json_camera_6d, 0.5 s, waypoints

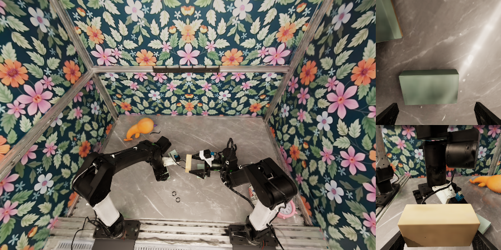R 21 194 762, -99 -1 11, 8 -73 68, 75. L -140 260 851, 11 65 75, 37 67 -64, 92. Camera 853, -3 -67 -74
{"right": {"position": [0.021, 0.194, 0.762], "rotation": [-0.073, -0.684, -0.726, 0.078, -0.730, 0.679], "gripper": 0.075}, "left": {"position": [-0.140, 0.260, 0.851], "rotation": [0.921, -0.351, 0.170, 0.374, 0.674, -0.637], "gripper": 0.092}}

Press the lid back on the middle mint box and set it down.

{"right": {"position": [0.021, 0.194, 0.762], "rotation": [-0.073, -0.683, -0.726, 0.078, -0.730, 0.679], "gripper": 0.072}, "left": {"position": [-0.146, 0.261, 0.854], "rotation": [0.918, -0.348, 0.192, 0.387, 0.672, -0.632], "gripper": 0.093}}
